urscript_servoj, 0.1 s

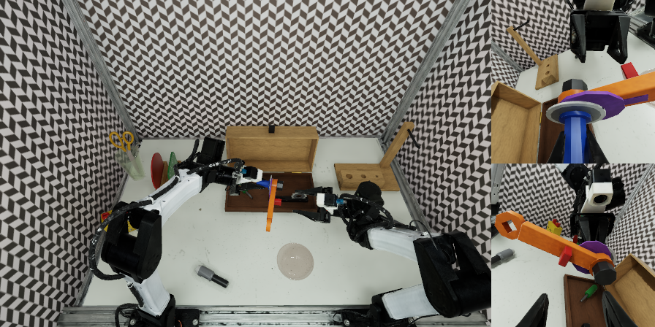R joints 12 84 28 55 -68 -26, 279 -86 212, 18 98 -1, 90 -16 42, 52. L joints -21 100 75 -22 59 69, 343 20 215, 1 -92 -38, -91 15 -39, 19. Camera -119 57 879, 63 1 -77, 0 -100 -2
servoj([0.2013, 1.4577, 0.4885, 0.9587, -1.1887, -0.4571]) # right
rq_move(116) # right
servoj([-0.3674, 1.7384, 1.3046, -0.3812, 1.0321, 1.1968]) # left
rq_move(203) # left

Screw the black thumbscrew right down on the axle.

servoj([0.1881, 1.4575, 0.4563, 1.0052, -1.2079, -0.8231]) # right
rq_move(115) # right
servoj([-0.3902, 1.7531, 1.2671, -0.2464, 0.9755, 1.2210]) # left
rq_move(255) # left
